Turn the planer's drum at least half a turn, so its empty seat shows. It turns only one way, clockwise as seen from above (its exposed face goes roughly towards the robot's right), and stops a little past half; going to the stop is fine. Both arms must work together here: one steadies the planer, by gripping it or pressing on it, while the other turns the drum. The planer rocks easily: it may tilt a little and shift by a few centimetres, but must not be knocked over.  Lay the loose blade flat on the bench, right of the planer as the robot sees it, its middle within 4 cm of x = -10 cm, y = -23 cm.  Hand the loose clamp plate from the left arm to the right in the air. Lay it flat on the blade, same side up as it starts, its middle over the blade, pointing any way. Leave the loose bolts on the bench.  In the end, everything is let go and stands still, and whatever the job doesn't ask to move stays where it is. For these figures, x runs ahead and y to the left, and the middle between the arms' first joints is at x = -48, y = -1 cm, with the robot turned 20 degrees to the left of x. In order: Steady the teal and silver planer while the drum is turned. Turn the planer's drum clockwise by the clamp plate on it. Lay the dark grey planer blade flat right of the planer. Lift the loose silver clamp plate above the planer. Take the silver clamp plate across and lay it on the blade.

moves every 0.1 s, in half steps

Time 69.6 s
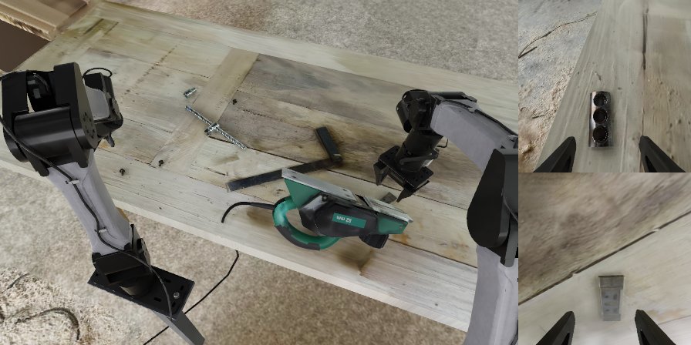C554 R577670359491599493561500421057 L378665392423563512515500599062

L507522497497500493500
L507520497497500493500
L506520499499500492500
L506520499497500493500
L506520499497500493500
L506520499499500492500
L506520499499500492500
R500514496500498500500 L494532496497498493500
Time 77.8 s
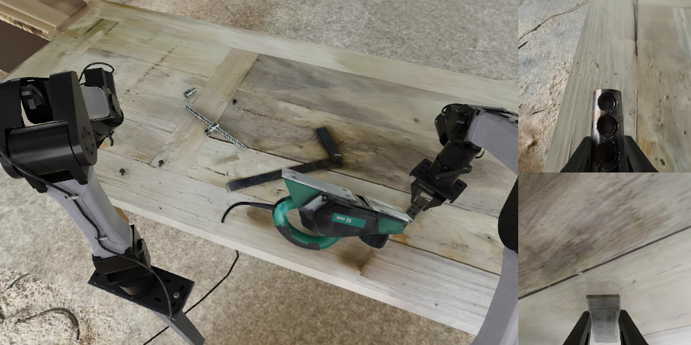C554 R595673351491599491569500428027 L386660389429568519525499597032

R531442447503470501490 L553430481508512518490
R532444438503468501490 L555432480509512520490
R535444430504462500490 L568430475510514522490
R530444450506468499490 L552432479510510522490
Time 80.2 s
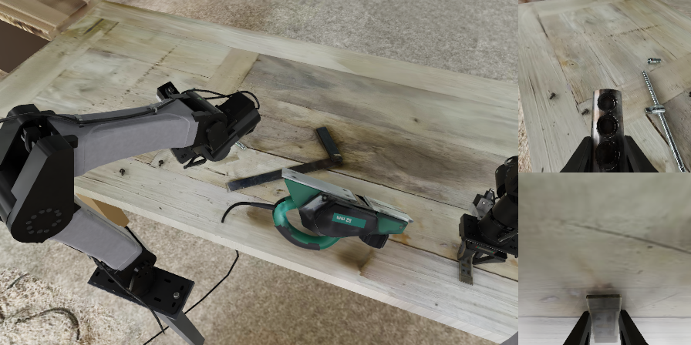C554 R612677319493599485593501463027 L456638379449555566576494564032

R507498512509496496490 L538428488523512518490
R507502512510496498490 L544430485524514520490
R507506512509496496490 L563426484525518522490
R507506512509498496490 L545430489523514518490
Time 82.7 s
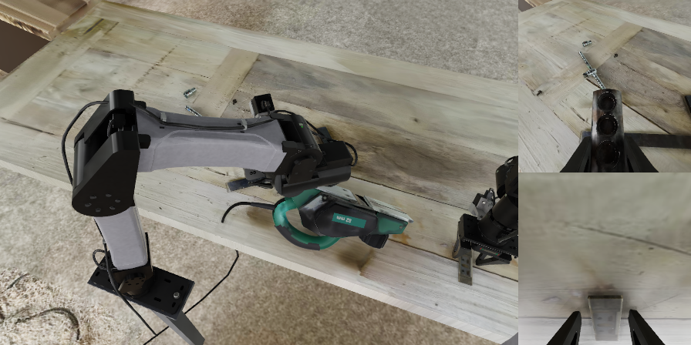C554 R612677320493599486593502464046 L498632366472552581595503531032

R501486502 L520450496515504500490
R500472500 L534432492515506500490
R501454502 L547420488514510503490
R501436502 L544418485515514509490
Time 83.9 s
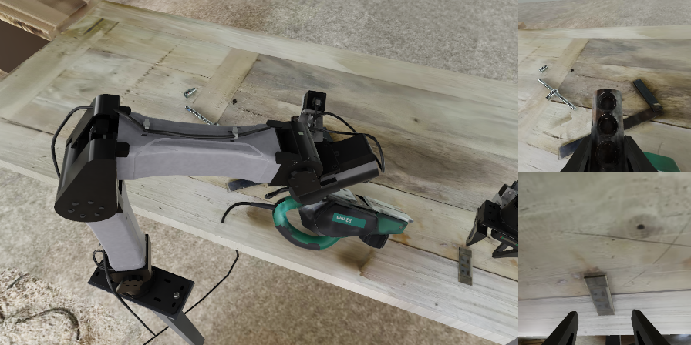C554 R616667322487599491585507448052 L520625363504547588598514488032

R488420523522536516500 L585410485534548507490
R487420525523536518500 L588412477531546506490
R485430515520526515500 L564420481526532500490
R485430515517524514505 L564428476522530499490
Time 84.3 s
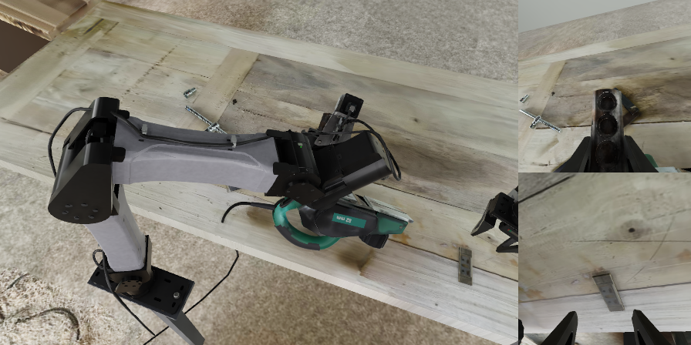C554 R617663324481598499576514437053 L532620360521541589592523468032

R483430516517524514505 L571434473519530503490
R486430517519524514500 L567438473518528501490
R488430516519524514500 L580440467517530499490
R488428516519524514500 L585436465517530499490
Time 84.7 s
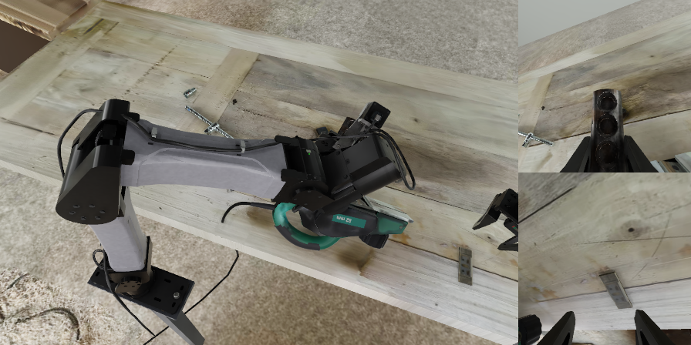C554 R617661326477597504569519430057 L541620356531540586584530455032

R488428518521524513500 L589432463516528497490
R486426519521526513505 L592434460516530497490
R486424517522528515505 L591438458514532498490
R486426519521524513500 L578440464514528496490
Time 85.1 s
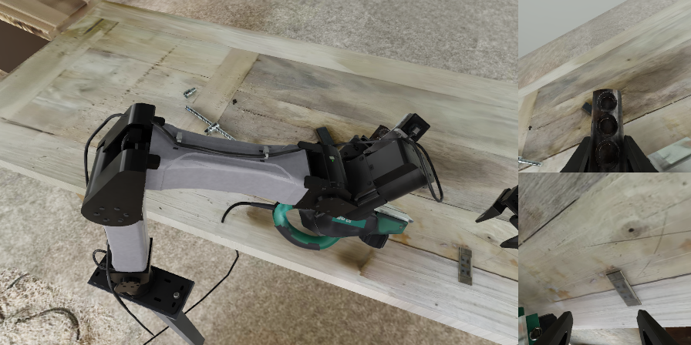C554 R618658327474596510560525424061 L554620351542541581573537443032

R485424520523526512500 L582444462514532496490
R485422520523528514500 L585448459514534498490
R484426518523524512500 L572446464513528494490
R485426520523526512500 L575452461514532496490
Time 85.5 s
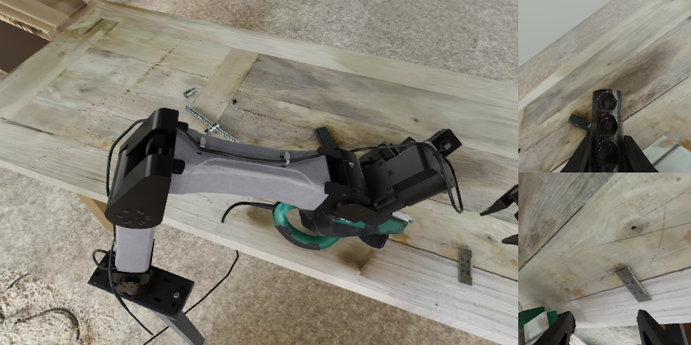C554 R618654328471594517549530418061 L564622347551544574561542433032

R484428522523528514500 L576456460513536499490
R480422524526532515505 L582462458513540501490
R477414527528534514505 L583468455514544503490
R468410527530534513500 L577476456515546504490
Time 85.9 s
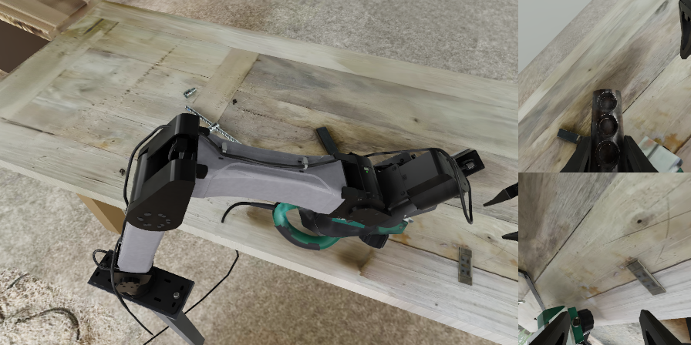C554 R617649330470592526535536414066 L574627342559549564542548423032

R458412525528534514500 L575476456514546503490
R460428519525526513500 L558460468511534495490
R458434518523524512500 L556456473512530493490
R456440519523520512500 L551450476511528491490
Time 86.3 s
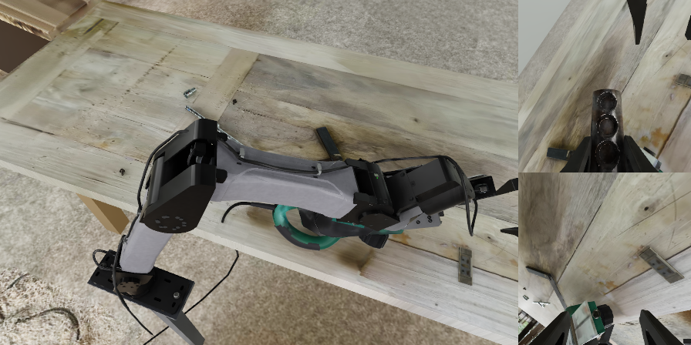C554 R614644331471589535521541411066 L580633337565555552522552417032

R453440518522516510500 L551452478511526491490
R460440518522514510500 L544452481510522489490
R464442518521512508500 L539452485510518489490
R465448515520508506500 L535450491510514487490
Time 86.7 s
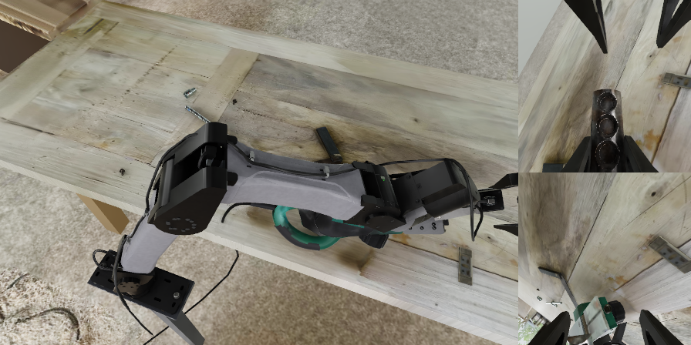C554 R611641332472588539512544411066 L584636334568558545511553416032

R466450513520506506500 L536448493511512486490
R466448513520506506500 L533448495510512487490
R469448514519506505500 L533448496510512487490
R469448514519506505500 L531448497510512487490
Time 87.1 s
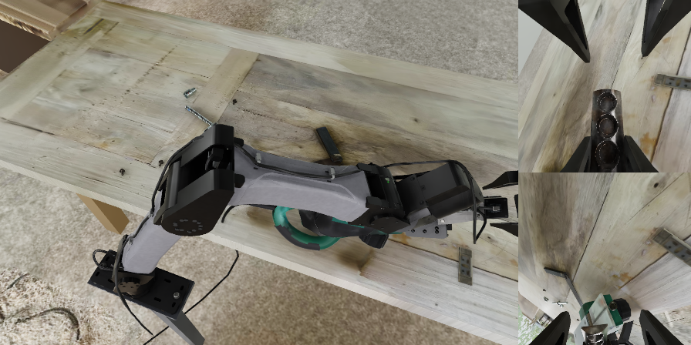C554 R609640332472587541508545411066 L586638332570559541505553416032

R471452513519502505500 L528446499510508487490
R476454510519500503500 L523446503510504487490
R478458510519498503500 L519444505509502485490
R478458510519498503500 L516442506509500485490
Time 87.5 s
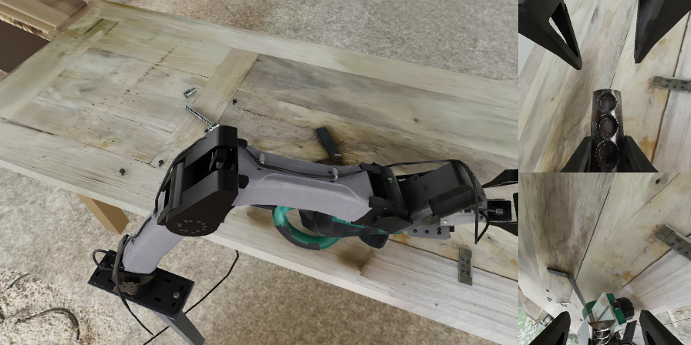C554 R608639332472586542506545411066 L588638332571559539502554416032

R478458510519498503500 L514444507509500485490
R478456510519498503500 L514444507509500485490
R478456510518496501500 L514444507509500485490
R478456510518496501500 L514444507509498485490
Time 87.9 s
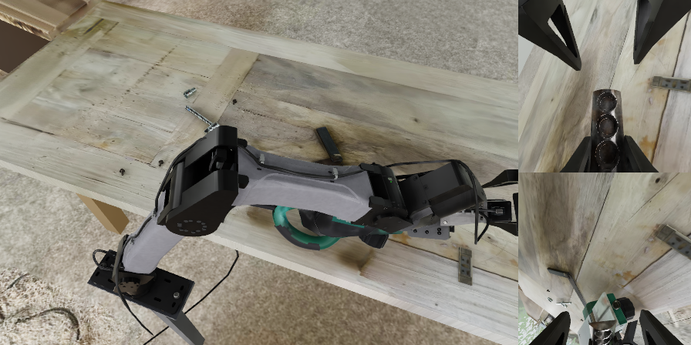C554 R608639332472586542505545411066 L588638332571559539501554416032

R478456510518496501500 L514444507509498485490
R478456510518496501500 L514444507509498485490
R478456510518496501500 L514444507509498485490
R478456510518496501500 L514444507509498485490
R482462508516496502500 L514442507509498485490
R490476507512498502500 L513446505507498486490
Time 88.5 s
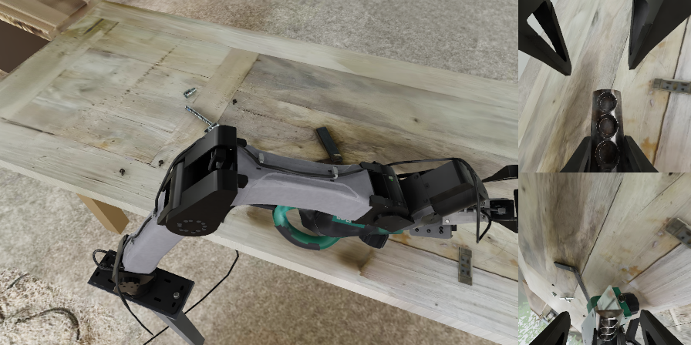C554 R606635333472584547506551414066 L588636332572558539501554416032

R496490506 L511454504505498487490
R498496505 L507462506506498489490
R500498504 L506464504506498489490
L506464504506498489490
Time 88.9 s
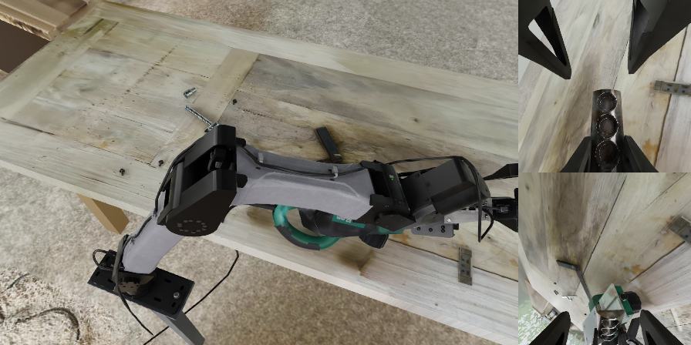C554 R606634333471583548506552415066 L589636332572557539501555416032

L507464506506498489490
L507464506504498489490
L507466506504498489490
L506464504504498489490
L506464504504498489490
L506464504504498489490
L507464506504498489490
L507464506504498489490
R493510503501502502508 L506466504504496489490
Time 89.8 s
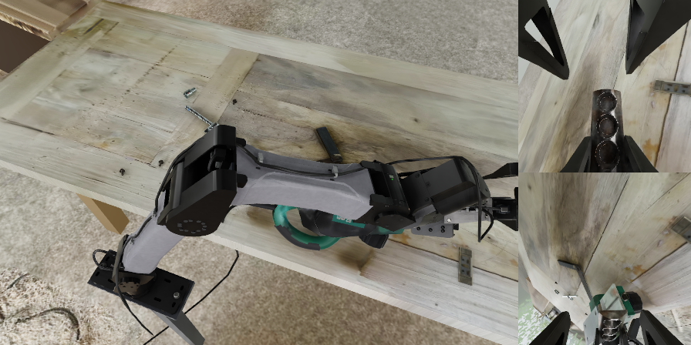C554 R606634334471582549506552415068 L589636332572557539501555417032

R486518508502502504508 L506466504504496489490
R484522509 L506466504504496489490
R484514507 L506466504504498489490
R488506507504504500500 L506466504504498489490
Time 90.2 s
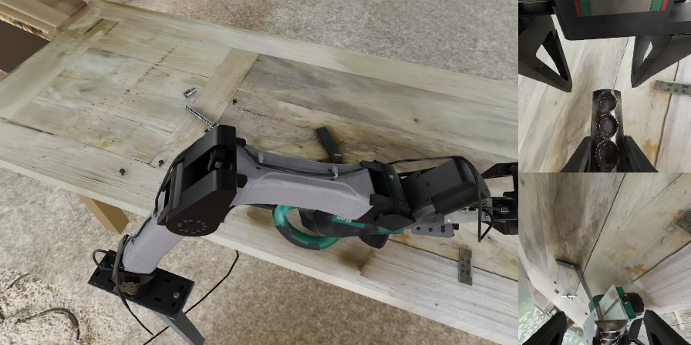C554 R603637335470582548505552415073 L589636332572557539501555417032

R487504506 L506466504504496489490
R493502503 L506466504504496489490
R490500502 L504466505504496489490
R489500500 L504468505504498489490
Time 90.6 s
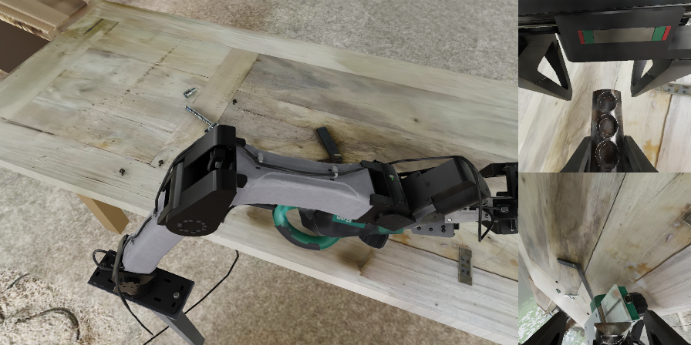C554 R601638335469581550504553416073 L589635332572557539501555417032

R486500497 L504468505504498489490
R492500497 L504470505504498489490
L504470505502498490490
R505502498 L502472504503496492490
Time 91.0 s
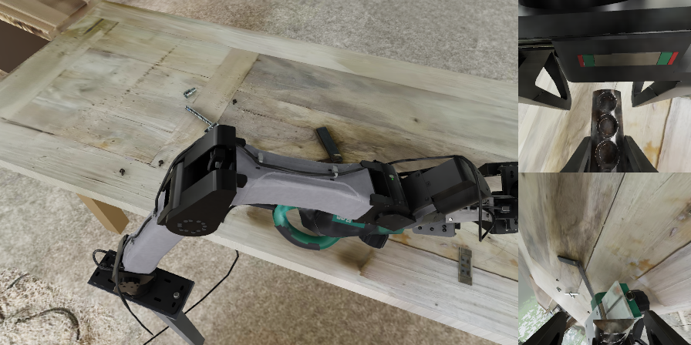C554 R598637335469581550504554416073 L589635332573556539502555417032

R505502498 L502472504503496492490
R505502498 L502472504503496492490
R505502498 L502472504503498492490
R505502498 L502472504503498492490
R505502498 L502472504503498492490
R505502498 L502472504503496492490
R505502498 L502472504503496492490
R504502498 L502472504503498492490
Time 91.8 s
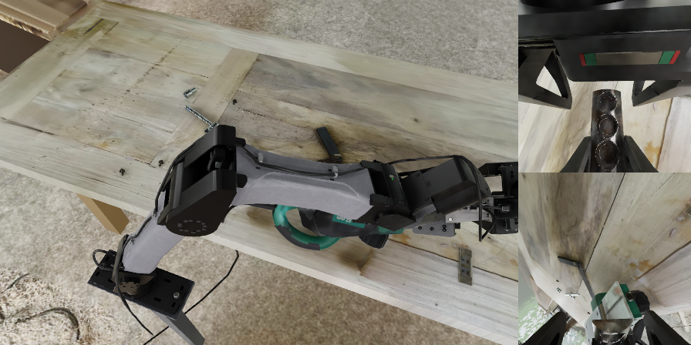C554 R599637335470581551504554416073 L589635332573556539502556417032

R504502498 L502474504503498492490
L503474503503498492490
L502474504503498492490
L502474504503498492490
L502474504503498492490
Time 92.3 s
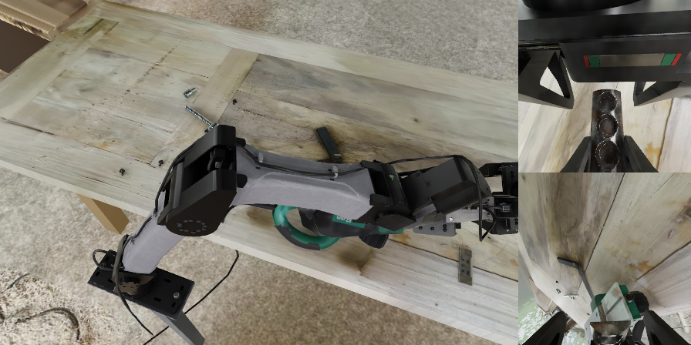C554 R599637335470581550504554416073 L589635332573556539502556417032

L501476502503498492490
L501476502502498495490
L499476503502498495490
L499478503502498495490
R500500496 L499478503502498495490
R499500492 L499478503502498495490
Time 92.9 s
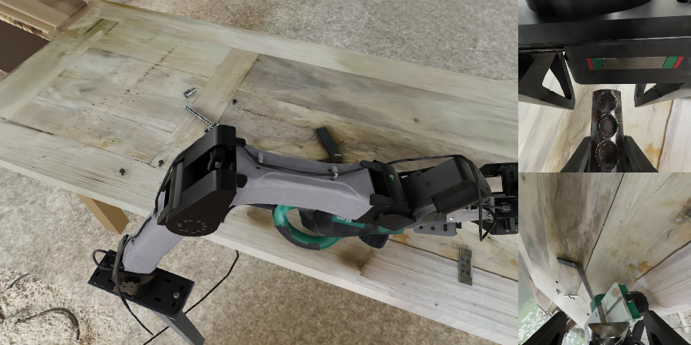C554 R599638335471581550504554416073 L590634332573555539503556417032

R499498492500500500460 L499476503502498495490
R500498496500500500460 L499478503502498495490
R499500498500500500460 L499478503502498495490
R499500498498500501466 L499478503502498495490
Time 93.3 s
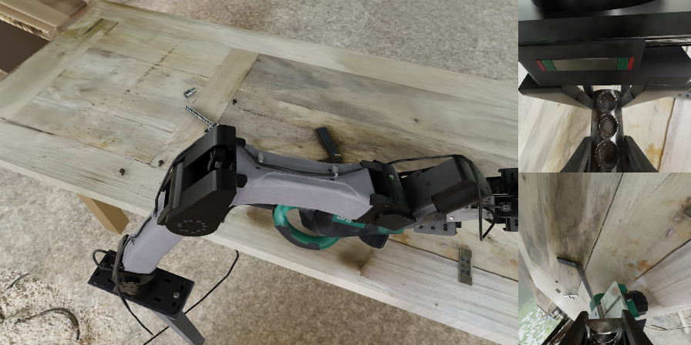C554 R599637334471581551504554416032 L590634332573555540503556417032

R499500498499500503469 L500480500
R501500497498500501469 L500478500
R501500497498500501469 L500478500
L500480500
L500478500
L500478500
L500480500
L500478500
L500480500
L500478500
L500480500
L500480500
L500478500
L500478500
L500478500
L500480500
L500480500502498495527
L500480500502498495527
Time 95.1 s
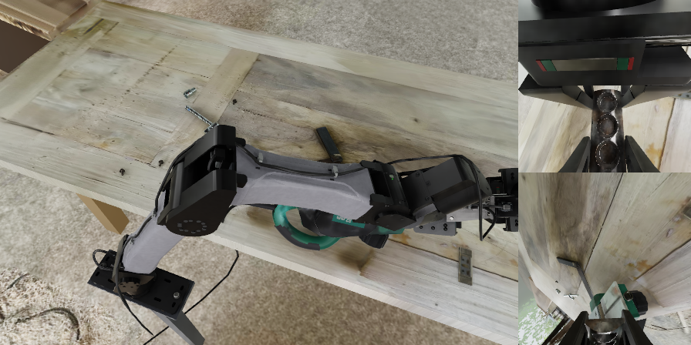C554 R599637334471581550504553416032 L590634332573555540503556417045

L500480500502498495524
R502498504 L500480500
R503498507 L500482500
R502500505 L498484501
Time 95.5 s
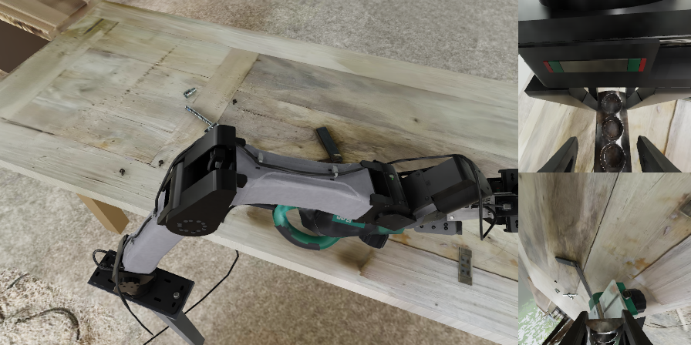C554 R598637334470582549504553415032 L590634333573554541504556418057

R502500505 L499484498
R502500505 L480472489
R502500505 L463460479
R518508505 L437448475
R535516505 L420446472
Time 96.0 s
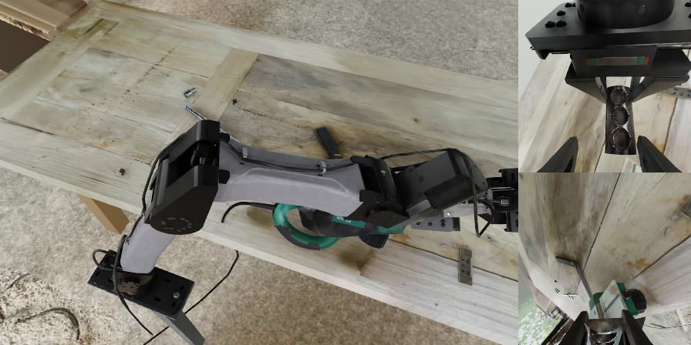C554 R599637334471582549504553415032 L585627331575552542506557418057

R537518506 L430464474
R535522500498502501490 L424480485497500503516
R527524497495504502490 L417496495497498508516
R527526492493506503490 L406504500496498511509
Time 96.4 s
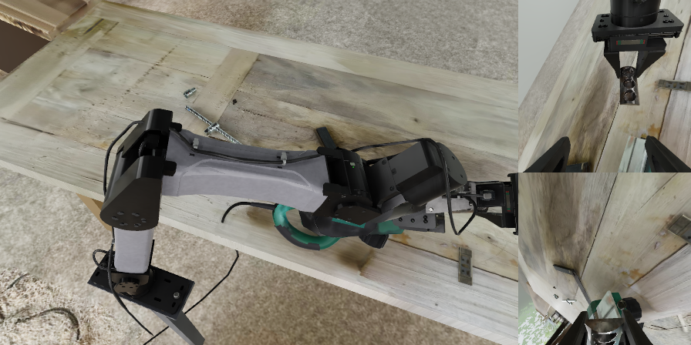C554 R605641333472583548502551414032 L574619329576550542507558419073

R526532484485512505490 L404492500497498508513
R522538475478514505490 L400490500497498508513
R518540470474518505490 L400496500496500511507
R520550461466524506490 L407506501497500514507
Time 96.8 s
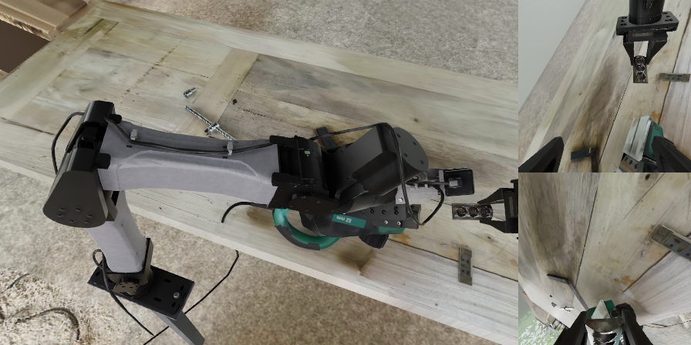C554 R608645331473587542498543410032 L562611329578547542509557419086

R523558453458530508490 L413514501496500515507
R524566446451534508490 L436530499496500517500
R524568439449536509490 L457540501497500519500
R522566440449538509490 L474548500497500519500
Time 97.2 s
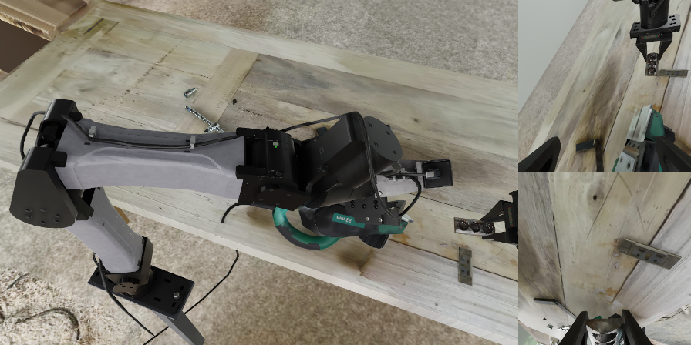C554 R612654325476593528485525404032 L555607329578546542510557419091

R521564438449538509490 L478550501497500519500
R516566443451536508490 L480548500496500517500
R513566444455532507490 L480548500496500517500
R507564456467524505490 L480548500496500517500
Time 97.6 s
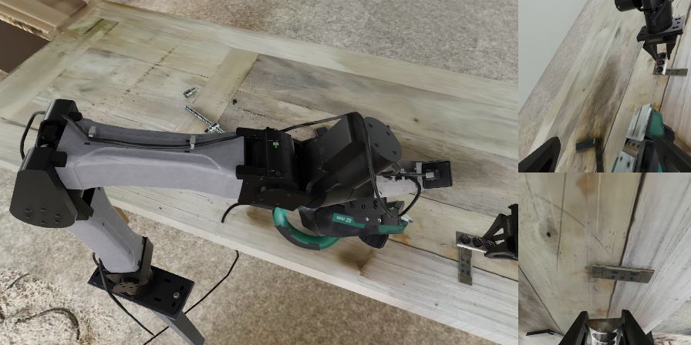C554 R615662319476596513472506404032 L555608329578546542510557419091

R501562462476518504490 L480548500496500517500
R496560467485512505490 L480548500496500517500
R495552474488510503490 L480548500496500517500
R498548479490508502490 L483540501496500515500
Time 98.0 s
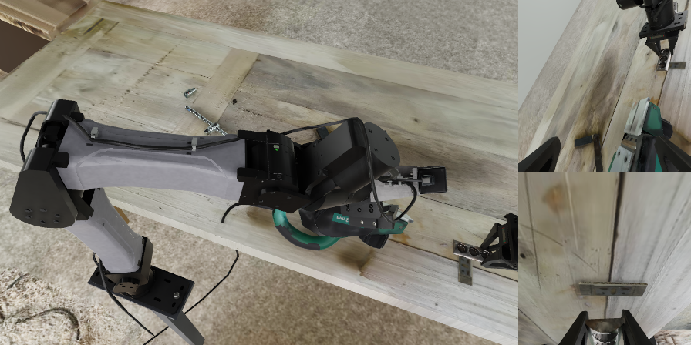C554 R616668317476597509469501405032 L553612329576550542507558419091

R497544484492508501490 L489524500498500510500
R496544482493508503490 L496510500
R494544481491508504490 L499504498
R494540481491508504490 L499504498
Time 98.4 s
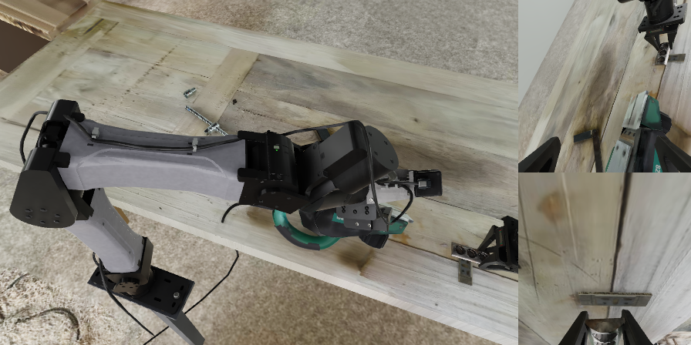C554 R616671317476597509468501405032 L552613329574552542506558418091

R492540482491508504490
R491540480491508504490
R491536480491508504490
R491532480491508504490
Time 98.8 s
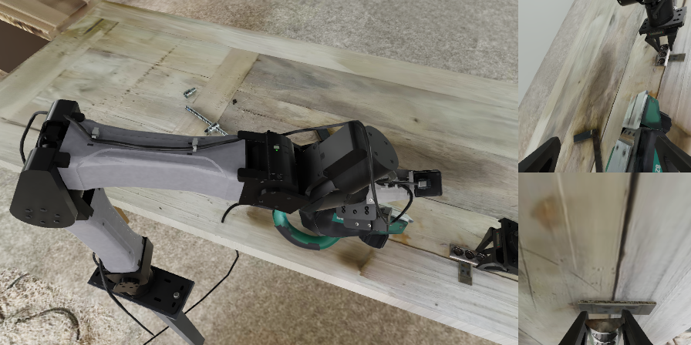C554 R616673317476597509468501405032 L552613329574552542506558418091

R491528480491508504490
R490526478491506504490
R490526478491506504490
R490524476491506504490
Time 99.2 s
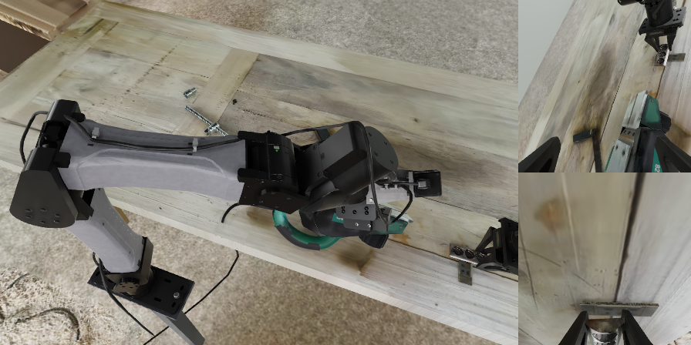C554 R617673318476597510468502405032 L552614329574553542506557418091

R488524477491506504490
R488524477489506505490
R490524476491508504490
R490524476491508504490
R490524476491506504490
R490522478491506504490
R490522478491506504490
R490522478491508504490
R490522478491506504490
R490522478491506504490
R490522478491508504490
R490522478491506504490
R490522478491506504490
R490522478491508504490
R490522478491506504490
R490524478491506504490
R492526477491506504490
R494528476491506504490
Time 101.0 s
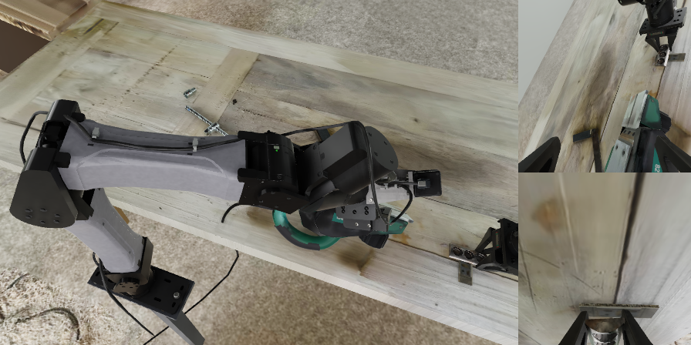C554 R617674318477597510468502405032 L552614329574553542506557418091

R494530476489506505490
R491528475489506505490
R491526475491506504490
R492522477491506504490
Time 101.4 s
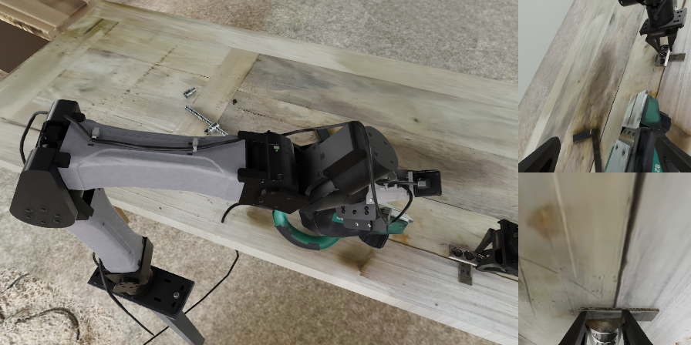C554 R617675317476597510468501405032 L552614329574553542506557418091

R492522477491506504490
R490522478491506504490
R490522478491506504490
R490522478491506504490
R490522478491506504490
R490522478491506504490
R491520480493506503490
R494512487495504502490
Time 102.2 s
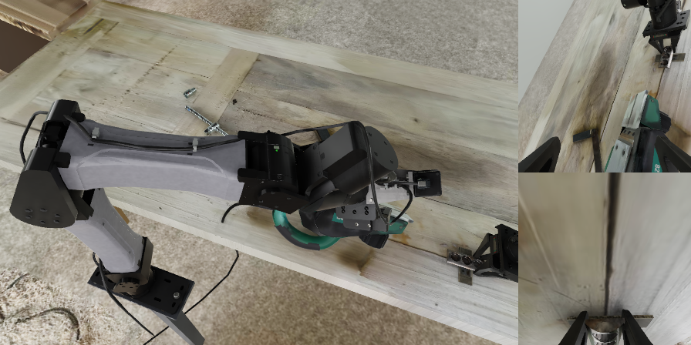C554 R616677315475597508467499406032 L552614329574553542506557418091

R499506494
R499506494
R499506494
R499506494
R499506494
R498506495
R499506494
R499506494
R499506494
R499506494
R498506495496502502522
R499506494496502502522
R498506495498502501519
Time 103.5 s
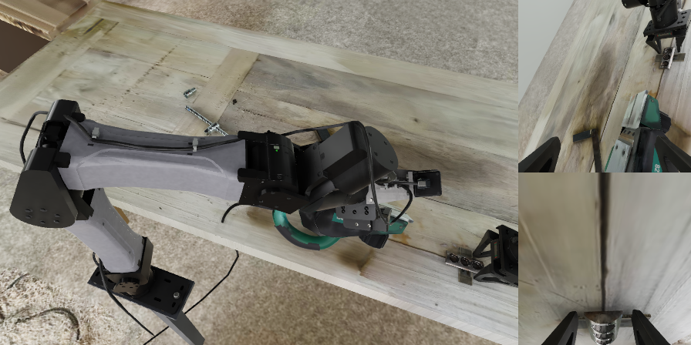C554 R616677315474596507466498406052 L552614329574553542506557418091

R499506498
R499506498
R499506498
R499486498
R499466498
R499442494498500496500
R500420489498498495500
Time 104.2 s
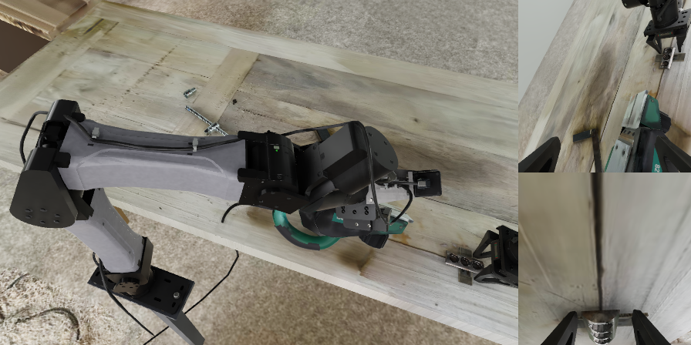C554 R616676314474596506466496406052 L552614329574553542506557418091

R503404486496494480512
R503400481495488469512
R498406470492486462517
R496410467489482459511
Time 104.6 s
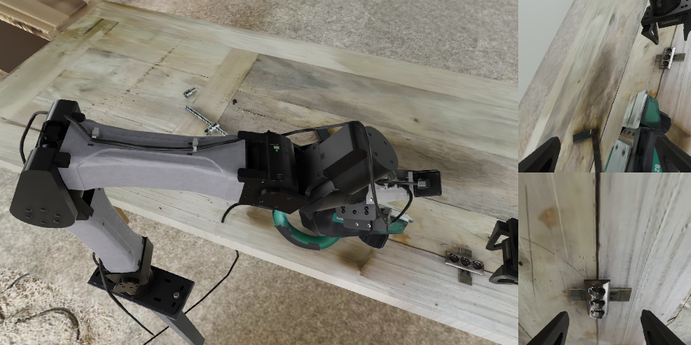C554 R617665312488599504469500405071 L552614329574553542506557418091

R498414461488484457516
R501416458487484455510
R503418457487484455514
R503422457488486457509
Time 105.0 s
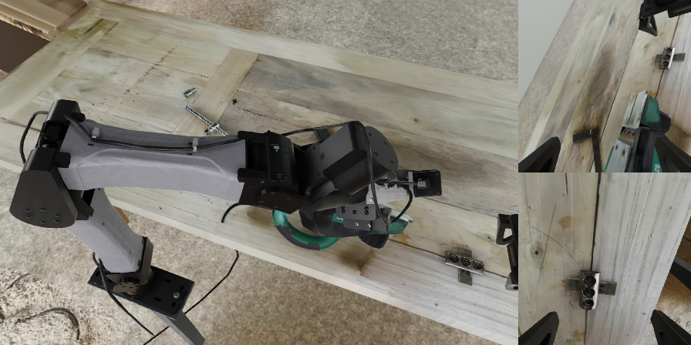C554 R617655308509600499478501402089 L552614329574553542506557418091

R505442465491490469505
R504458474494494481500
R503470481495498489500
R499476487497498493500
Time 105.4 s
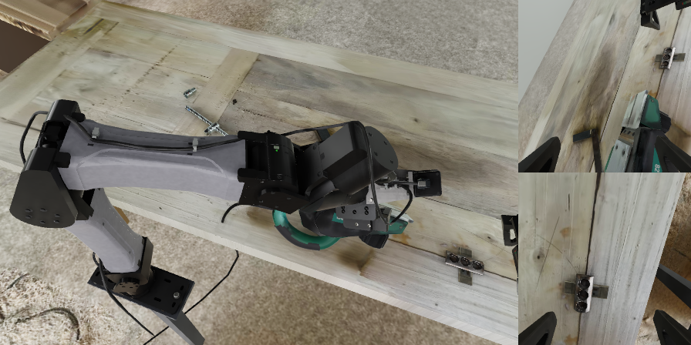C554 R618652306517598497480500402092 L552614329574553542506557418091

R496476491498498495500
R495476493
R495476493
R495476493
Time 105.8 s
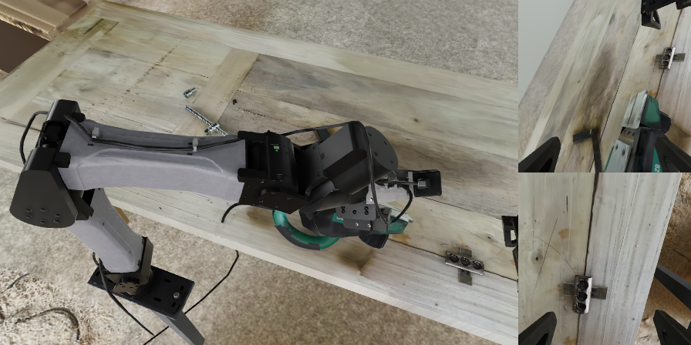C554 R618652305518598496480499402092 L552614329574553542506557418091

R496476495
R496476495
R496476495
R496476495
R496476495
R497476497
R500478500505498496500
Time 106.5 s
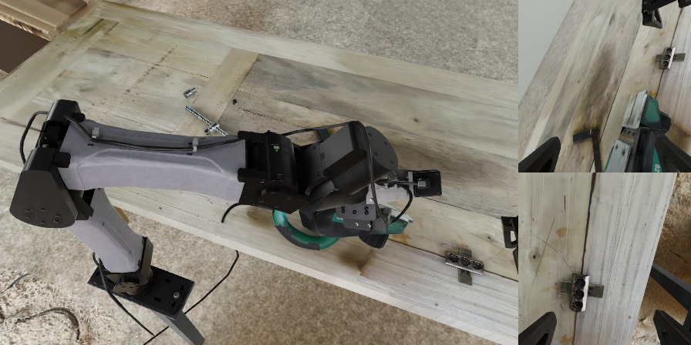C554 R617650304519598495481498402092 L552614329574553542506557418091

R501484502
R501492502
hold
hold
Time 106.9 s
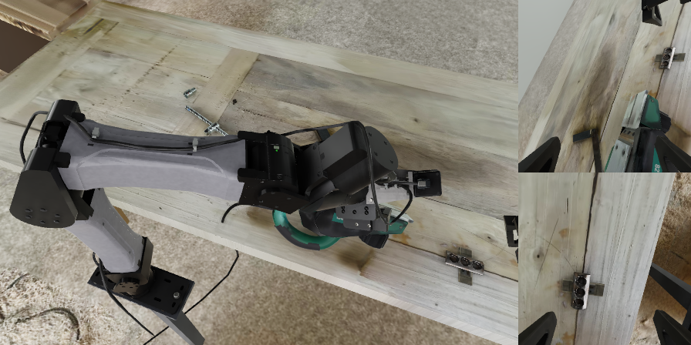C554 R617649304519598496481500402092 L552614329574553542506557418091

R502500504
R502500504
R502500504
R502500504
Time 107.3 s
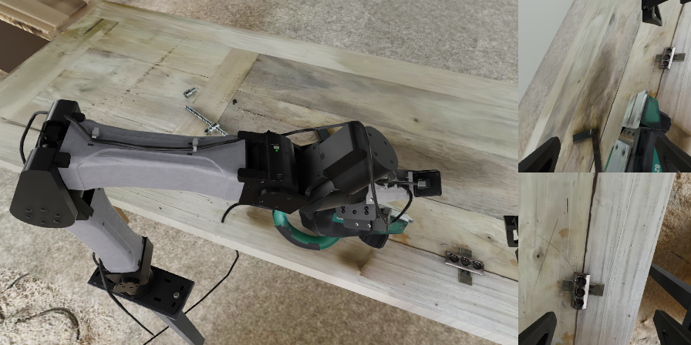C554 R617649304519598496481500402092 L552614329574553542506557418091

R502500504
R502500504
R502500504
R502500504
